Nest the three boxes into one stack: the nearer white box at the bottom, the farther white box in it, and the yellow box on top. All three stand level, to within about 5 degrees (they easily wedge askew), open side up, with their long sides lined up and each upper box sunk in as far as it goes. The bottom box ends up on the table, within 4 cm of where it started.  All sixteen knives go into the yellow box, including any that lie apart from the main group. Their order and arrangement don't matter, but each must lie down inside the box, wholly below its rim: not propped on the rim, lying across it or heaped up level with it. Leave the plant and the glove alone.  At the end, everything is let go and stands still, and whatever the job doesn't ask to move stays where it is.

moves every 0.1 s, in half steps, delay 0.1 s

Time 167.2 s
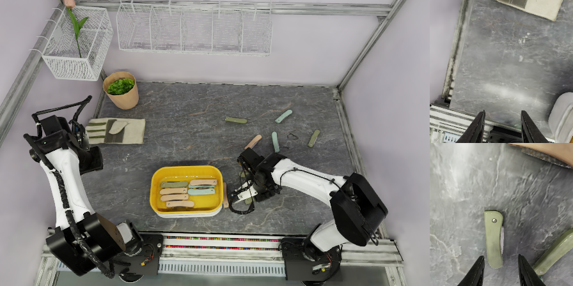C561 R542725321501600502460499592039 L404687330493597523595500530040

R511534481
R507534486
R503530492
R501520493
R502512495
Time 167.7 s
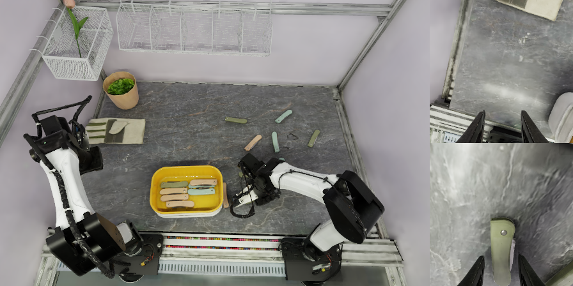C561 R543732319502600501460500592039 L404687330493597523595500530040

R503504492
R506502490
R507500488
R509500487493500499500
R508500485493500499500
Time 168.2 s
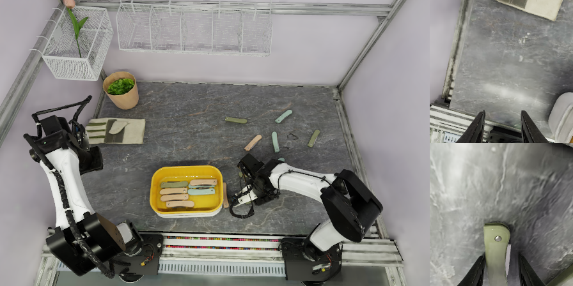C561 R543733320501600502460498592039 L404687330493597523595500530040

R507500486493500499500
R507498486493500499500
R508500485493500499500
R507498486493500499500
R506498484493500499500
R506498484493500499500
R507498486493500499500
R507498486493500499500
R507498486493500499468
R506498484493500499468
R507498486495500498484
R507498486495500498485
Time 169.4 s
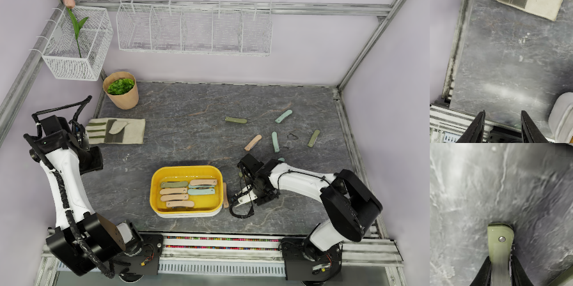C561 R543733320501600502460498592023 L404687330493597523595500530040

R507498486493500499485
R509484487493500499490
R509472487493500499490
R507432486493500499490
R505392487
R502348490
R508326485
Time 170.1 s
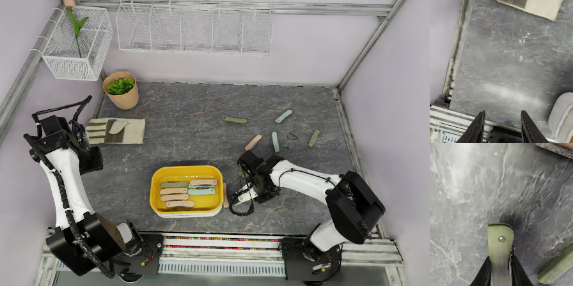C561 R541722322500600503460497592023 L404687330493597523595500530040

R513322472492500497490
R517326461488502493490
R481354451486510493490
R444380443487520495490
R405434435484528499490
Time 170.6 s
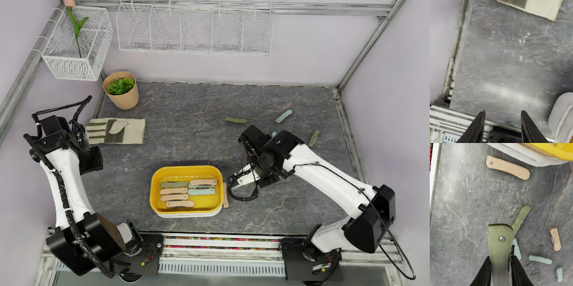C561 R533689323495600507462491592023 L404687330493597523595500530040

R385474440484538499490
R375494447486546502490
R364492452491548509490
R365508458493548508490
R371528462492548506490
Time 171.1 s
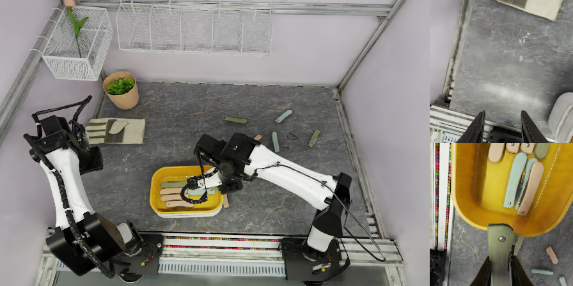C561 R504689315494600505479494598023 L404687330493597523595500530040

R409566472490538498490
R445596482491530491490
R479592488491520491490
R493582490493512490490
R498556490495508494490
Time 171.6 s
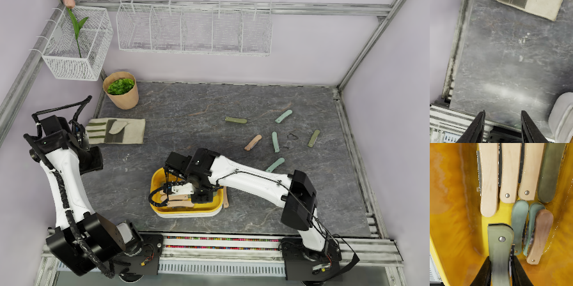C561 R492707312501600502494498600023 L404687330493597523595500530040

R496536491496504497490
R498516490
R499504489
R503500488
R505500487
